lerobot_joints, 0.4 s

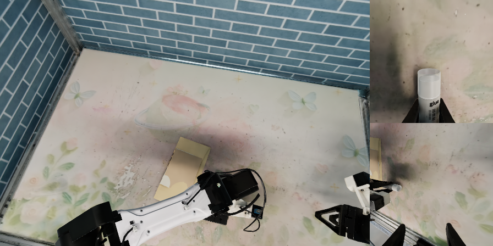R joints -25 86 67 -74 -31 -24, 256 -327 141, 18 49 -85, 2 -87 -50, 50. L joints -55 126 95 -49 7 37, 242 -81 20, -1 -21 -98, -100 5 -1, 24. Camera 159 6 763, 41 8 -91, 19 -98 0
{"right_j1.pos": -24.7, "right_j2.pos": 85.8, "right_j3.pos": 67.2, "right_j4.pos": -74.3, "right_j5.pos": -31.1, "right_j6.pos": -24.2, "right_grip.pos": 53, "left_j1.pos": -54.8, "left_j2.pos": 125.6, "left_j3.pos": 94.6, "left_j4.pos": -49.3, "left_j5.pos": 7.3, "left_j6.pos": 37.2, "left_grip.pos": 26}

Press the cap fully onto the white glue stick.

{"right_j1.pos": -24.7, "right_j2.pos": 85.3, "right_j3.pos": 67.3, "right_j4.pos": -74.3, "right_j5.pos": -31.1, "right_j6.pos": -24.1, "right_grip.pos": 54, "left_j1.pos": -54.8, "left_j2.pos": 126.0, "left_j3.pos": 93.7, "left_j4.pos": -49.4, "left_j5.pos": 7.4, "left_j6.pos": 37.2, "left_grip.pos": 13}
